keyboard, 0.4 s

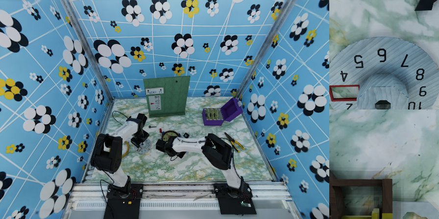R 100 868 378, 39 80 45, 76 0 -65, 15. L -171 845 410, 0 100 3, 58 -2 81, 63. Camera 893, -1 77 64, 100 2 0

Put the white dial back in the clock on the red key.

R> r1 w3 i1 q1 x15 L> d1 f12
